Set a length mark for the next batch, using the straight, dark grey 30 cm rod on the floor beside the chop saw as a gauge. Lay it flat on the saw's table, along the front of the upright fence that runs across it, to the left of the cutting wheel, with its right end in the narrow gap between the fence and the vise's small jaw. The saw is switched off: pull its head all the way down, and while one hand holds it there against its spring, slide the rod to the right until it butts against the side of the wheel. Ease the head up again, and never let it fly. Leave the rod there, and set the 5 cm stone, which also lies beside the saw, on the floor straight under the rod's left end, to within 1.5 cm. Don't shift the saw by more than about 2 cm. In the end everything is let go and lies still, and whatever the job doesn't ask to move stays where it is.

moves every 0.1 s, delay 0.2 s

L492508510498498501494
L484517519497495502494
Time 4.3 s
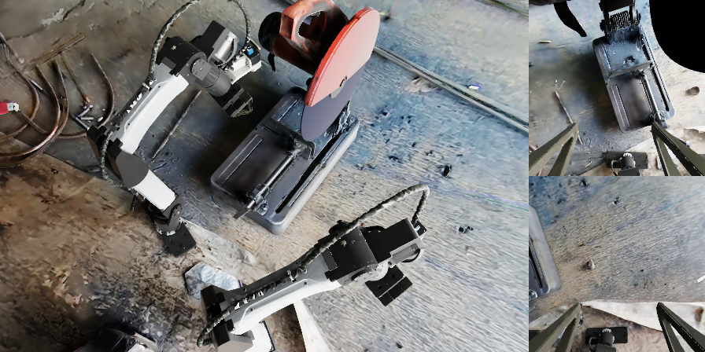C559 R560718328538589523555498417093 L484716436539587530559501419093

L478524527495494503500
L486519520496497502500
L488518521497498501493
L487519522497498501493
L481523527496496501500
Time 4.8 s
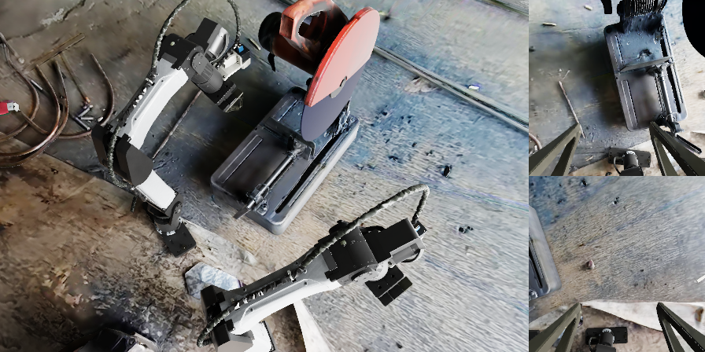C559 R560718328538589523555498417093 L477723443533590529566500425087

L487518521496497501500
L487519521496498501494
L486519522497498501494
L481524527496496501500
L486519521496497501500
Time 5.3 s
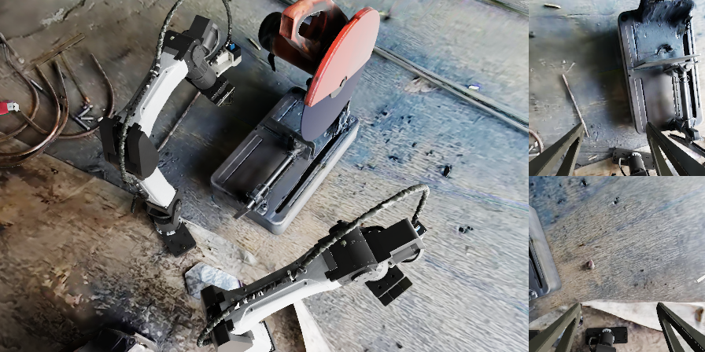C559 R560718328538589523555498417093 L469731453527593527572499430076

L488519522496497501493
L487519524496497501493
L483523529496495501500
L487517523497496501500
L488516524498496501494
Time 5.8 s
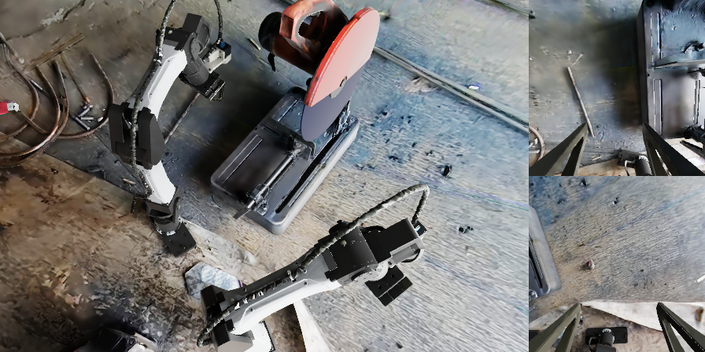C559 R560718328538589523555498417093 L462741463521595522577497436070

L487515527498496502494
L483519534497494502500
L486514528498496502500
L486514528498496503493
L486514529498495503493
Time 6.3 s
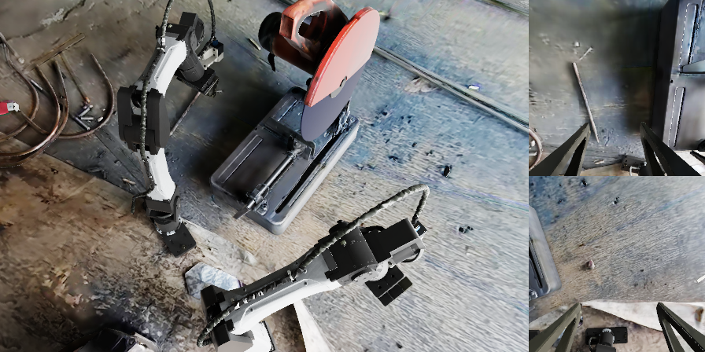C559 R560718328538589523555498417093 L456750473517597517582496443065

L484518535497494504500
L485516526497495503500
L485517525497494503494
L485516527497493503494
L484517533497492504500
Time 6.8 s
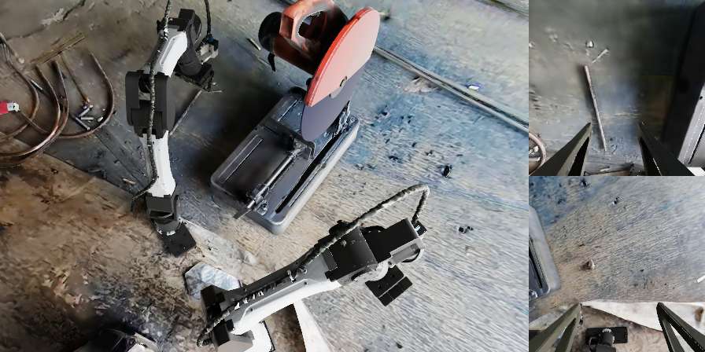C559 R560718328538589523555498417093 L452757482513598514585496447057

L485517525496493503500
L486516518495494503493
L487512514495494503493
L489510515496494502500
L490511511495495502500
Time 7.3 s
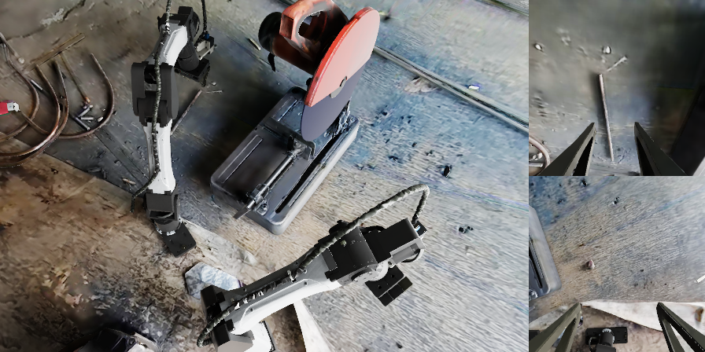C559 R560718328538589523555498417093 L448764494509599513588498452048

L490510506495495502500
L491508504495496502500
L492507503496496502500
L492506503496496501500
L492507502496496501500
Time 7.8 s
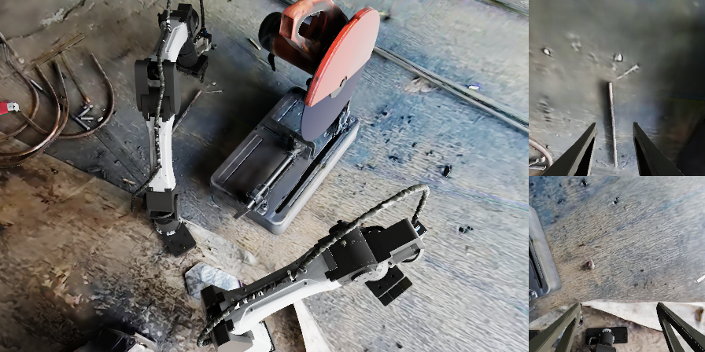C559 R560718328538589523555498417093 L446767500507599512590499455047

L492507503496496501500
L493506501496496501500
L495505499496497501500
L495503496496498501500
L495502496496498501500
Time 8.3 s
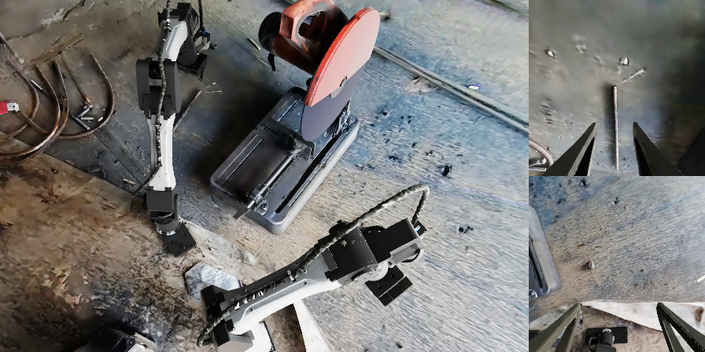C559 R560718328538589523555498417093 L445769502505599511591500458047

L496502496497498501500
L496503497497498501500
L496504496497498500500
L497503497
L498501498
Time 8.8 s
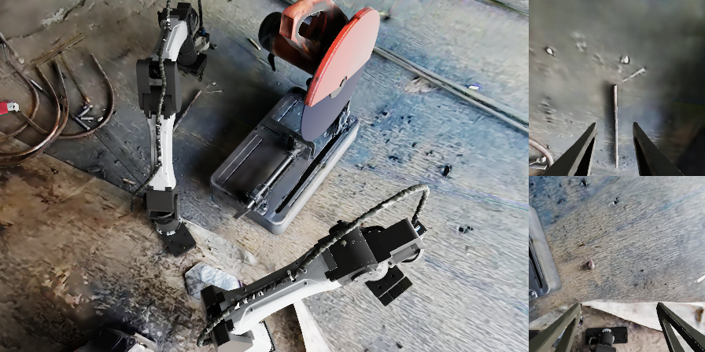C559 R560718328538589523555498417093 L444769502505599509591499458047

hold
L502499501
L502499501
hold
hold
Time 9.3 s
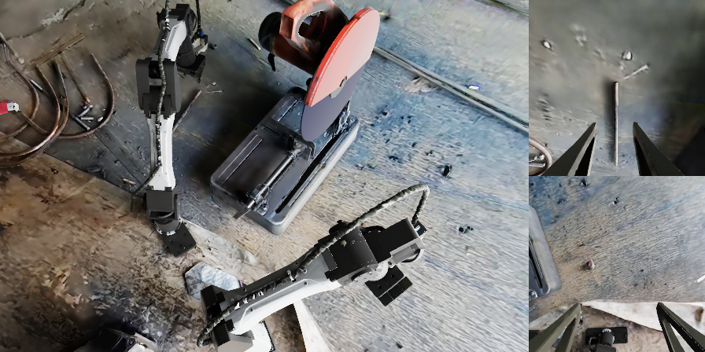C559 R560718328538589523555498417093 L443769501505600508592499460047

hold
L500515499496501502495
L499530499492501504495
L498534498491501504500
L496535496491500504495
L497528495492500504495
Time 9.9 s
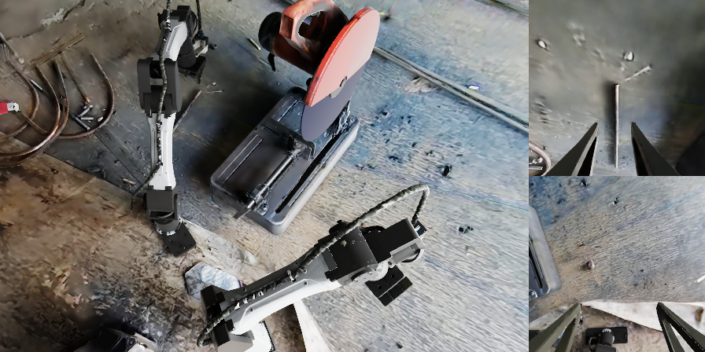C559 R560718328538589523555498417093 L443776502503600503592498460042

L497522497494500504500
L498521497494501504500
L499516497495501503500
L500512497496501502500
L501509497
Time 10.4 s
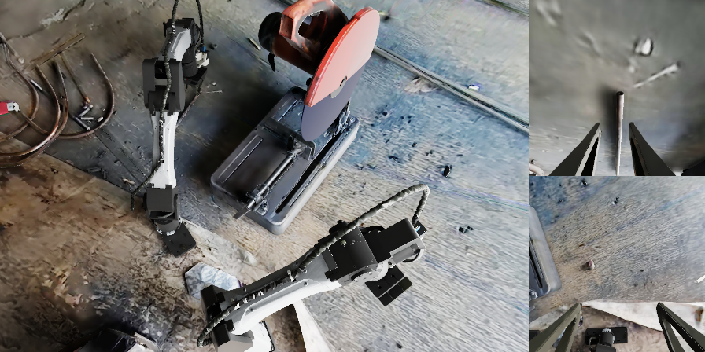C559 R560718328538589523555498417093 L441786501499600494592498460038

L502509497
L502507497
L502510497
L502513496
L502515495
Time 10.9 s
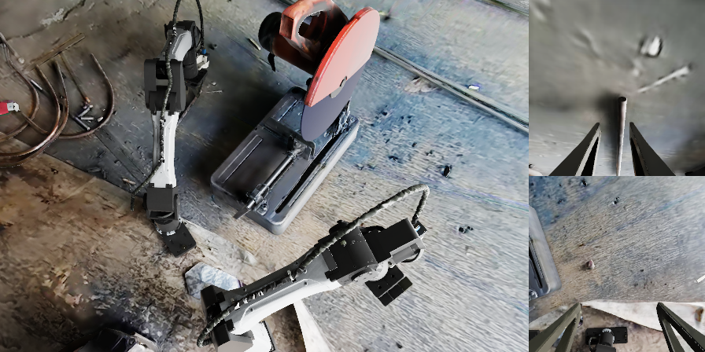C559 R560718328538589523555498417093 L441788501499600494592499460038

L502513496
L502511496
L502508496
L502507496
L502507495
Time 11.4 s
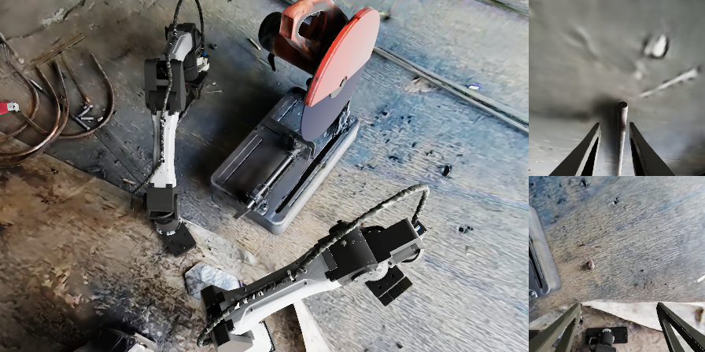C559 R560718328538589523555498417093 L441790501499600494592498460038

L502506496
L502505496
L501503497
L500503497
L500503497
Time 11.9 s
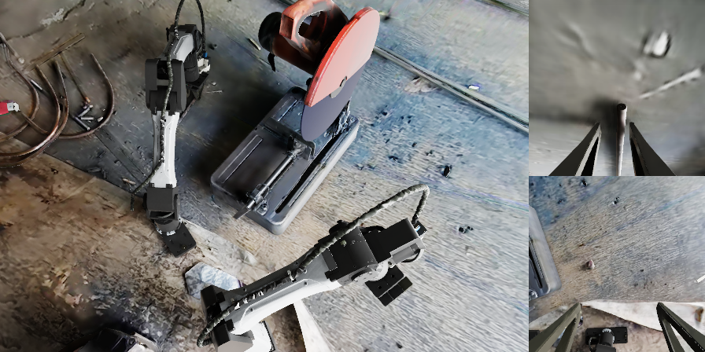C559 R560718328538589523555498417093 L441791501497600493591500460038

L500503497
L500503497
L500503498
L500503497
L500503497
L500503498
L500503498
L500503497499500500462
L500503498499500500462
L501503497498500499483
L502503497498500498491
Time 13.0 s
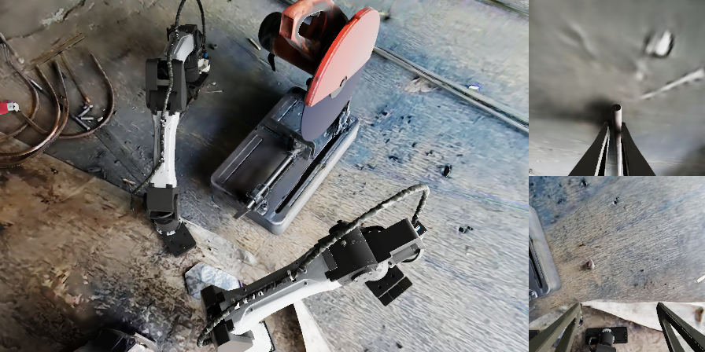C559 R560718328538589523555498417093 L441791501496600494591501460010

L502502497498500498491
L502503497498500498491
L502503497
L502503497
R491493510502499498500 L502493492
R483486521505498495500 L501484488
R476481528507497493500 L501476484
R473476528509499491500 L500467481
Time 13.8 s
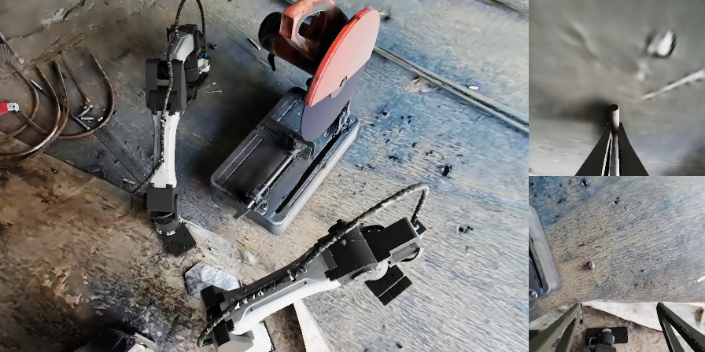C559 R558717331538589525558498418093 L441791500496600494592501460010

R474475526509501491500 L499458481
R477477526509502492500 L498450482
R479478526509503493494 L498446486503496497491
R480476526509504492494 L498445489504491494491
R481473525510504491500 L499449490503487492491
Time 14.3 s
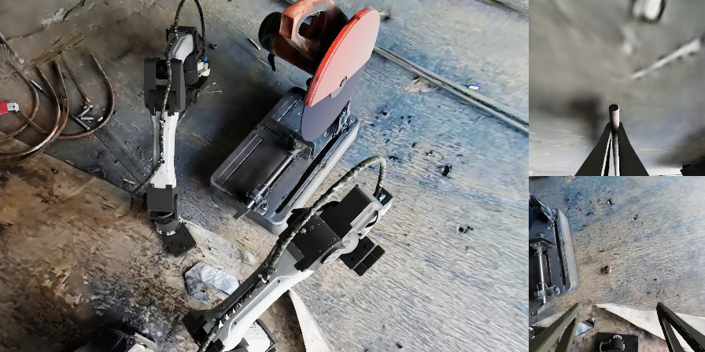C559 R546710344543582536564500424091 L442787494499599488592496460010

R482468525511504490500 L499454489502484491491
R483465524512505489500 L497456489502482490491
R483465524513505490500 L497454490502482490491
R484467525513505490500 L499452489503482490491
R485470526512505491500 L500452489503482489491
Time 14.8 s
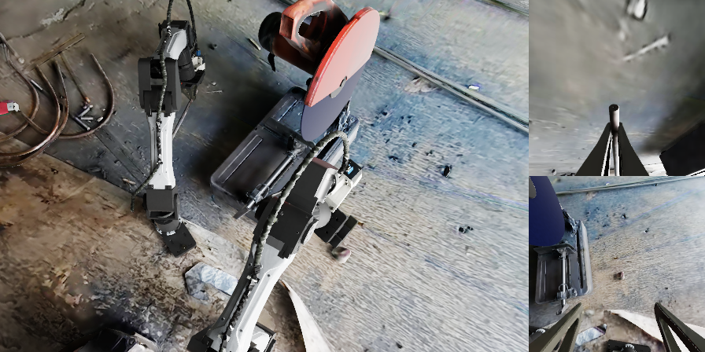C559 R534702357548575546569500427088 L442781491511599487596486476010

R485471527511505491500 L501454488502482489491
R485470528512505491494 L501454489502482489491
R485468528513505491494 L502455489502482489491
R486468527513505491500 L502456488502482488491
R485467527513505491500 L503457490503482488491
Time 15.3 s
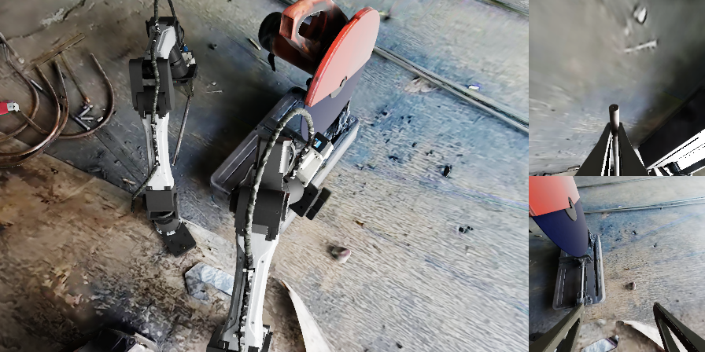C559 R524695369553565554572500430082 L442774488525596489597475495010

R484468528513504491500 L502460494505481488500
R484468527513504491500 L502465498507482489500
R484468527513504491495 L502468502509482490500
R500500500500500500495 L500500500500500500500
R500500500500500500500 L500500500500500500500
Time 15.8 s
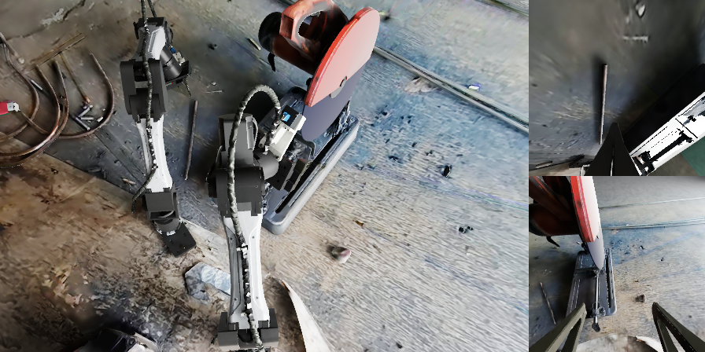C559 R514687382557554562574500433080 L443768483539592492591463517000

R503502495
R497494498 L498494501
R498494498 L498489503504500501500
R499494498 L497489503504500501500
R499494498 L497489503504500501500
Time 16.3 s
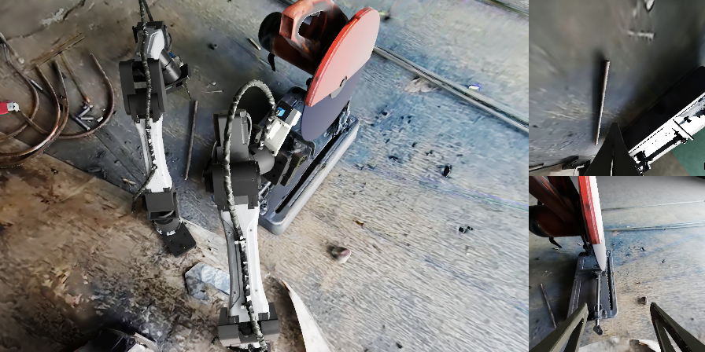C559 R514688382557555561574499433078 L443771482539591489591463519000

R499494498502500500492 L498493505504503506540
R500494498502500500492 L499496507504507512540
R500495498 L498498508504509516528
R500497498 L499502508503511519500
R500498498 L497507506500511519500
R501498498 L495510505499510519500
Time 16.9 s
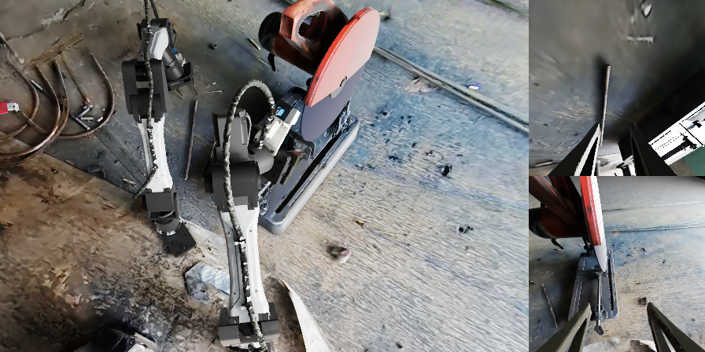C559 R514687382556554562574500433070 L444770484528596491596473511040

R501498498 L493512504498507515500
R501498498 L493513502497507516500
R501498498 L493513504498508517500
R501499499 L495510504499507514500
L496509502498505510500
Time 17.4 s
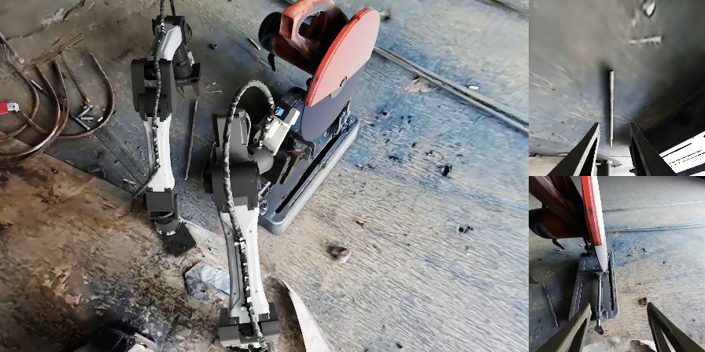C559 R513687382556554563574500433070 L444772486509599489600491501040

L495506502499503506500
L494506502499502504500
L495505501499501503500
L496505501498501502500
L497505501
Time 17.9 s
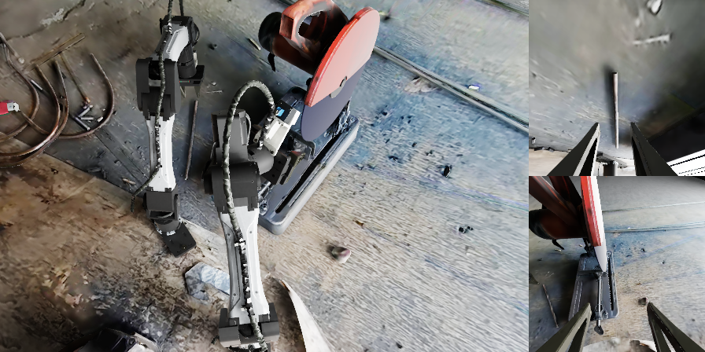C559 R514687382557554562574500433070 L444772486502599489600498497040

L498504501
hold
hold
hold
hold
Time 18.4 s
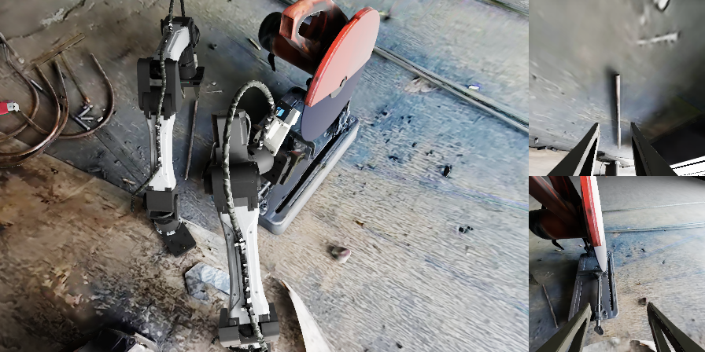C559 R514687382557554562574500433070 L443774486500599487600499496040

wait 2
L502514499499499500500
L503525499497499500500
L503528499497499500500
L503531499496498500500
L504528499497498500500
L504525499
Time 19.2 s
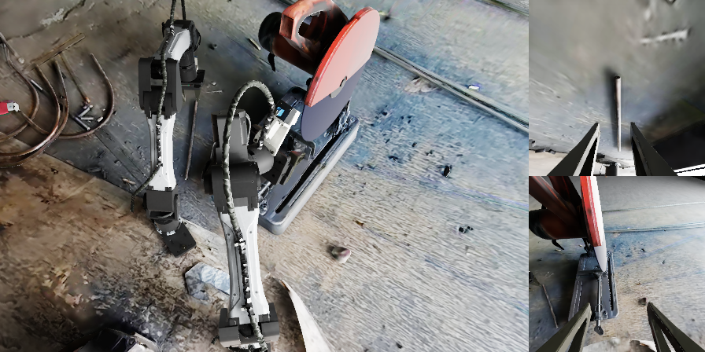C559 R514687382557554562574500433070 L443780486500599484600499496040

L504523499498498500500
L504520499
L504518500
L504516499
L504515498
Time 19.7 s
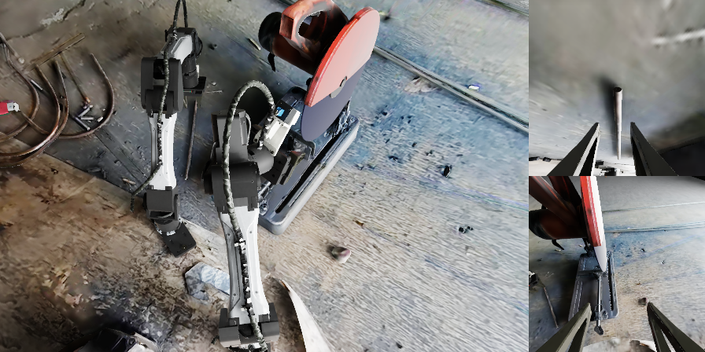C559 R514687382557554562574500433070 L443786486500598482600500497040

L504516498
L504517498
L504515498
L503512498
L503508497
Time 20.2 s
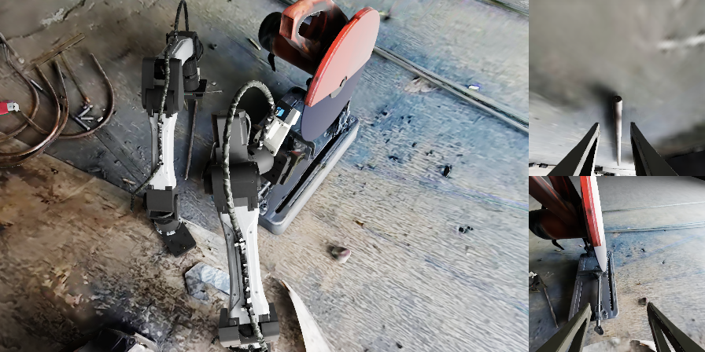C559 R514687382557554562574500433070 L443789486500598482600500497040

L503507497
L503507496
L503506497
L503505497
L503503499
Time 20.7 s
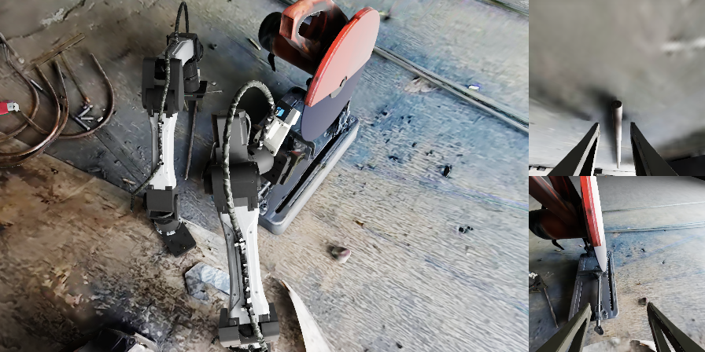C559 R514687382557554562574500433070 L443791486500598482600500498040

L502503499
L501503499
L501503499
L501502499
L501502499
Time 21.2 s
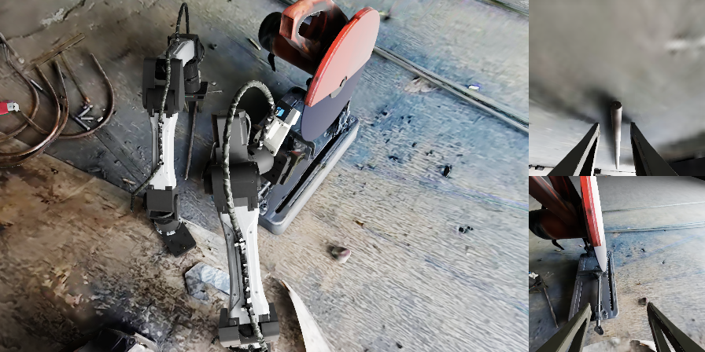C559 R514687382557554562574500433070 L443791486499598482600501498040

L501502499
L501503499
L501502499
L501502499
L501502499
L501502499500500499460
L501502499500500499460
L502502500500500499480
L501503499500501499491
L501502500500501499491
L501502499500501499491
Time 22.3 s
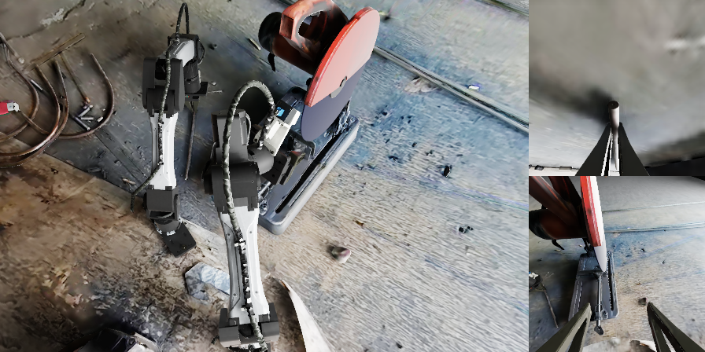C559 R514687382557554562574500433070 L443791485499598482600501499010

L501502499
L501503499
R493493509502499498500 L500491494
R486485518505499495500 L500479489
R480479526507498493500 L499468485
R480477529508499492500 L499457481
R482475529509500492500 L498445480500499496491
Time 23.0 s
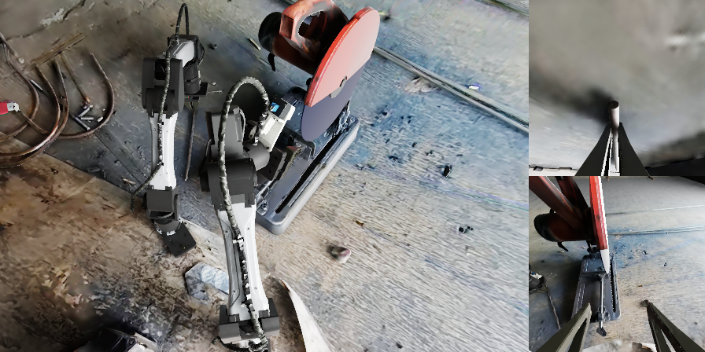C559 R509683386556550566576500435070 L444791484499598482600500499010

R483473528510500492500 L498436480501496492491
R486473529510500491500 L498432480502493486491
R488473530510500491500 L497433479502491482491
R492474534510499490500 L496438482502488479491
R494474536511498489500 L498443485503487478491
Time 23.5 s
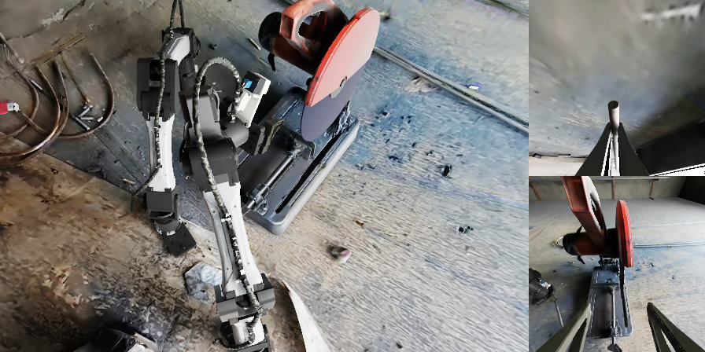C559 R502675397559538572577501436070 L444777480510598484599490504010

R498475538512498489500 L504452490503485480491
R501475541513498488500 L507460493504483481491
R503478544512497488500 L509465496504480482491
R505480547512497488500 L508467500505478482491
R503485535509497491500 L506467506507477482491
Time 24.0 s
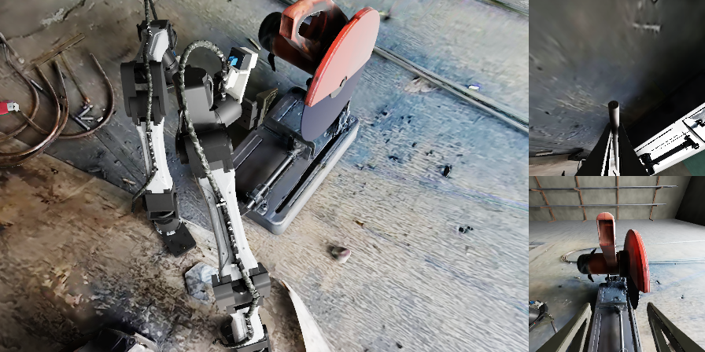C559 R500667410560520577579500439070 L444768478533594490593470521010

R499490523506497494500 L506467510508477482491
R496494512503497496500 L506469512509476483491
R497497508502497498500 L507470514511476483491
R497501507500497498500 L508472516513476483491
R497503507500497499500 L507472520515476484491
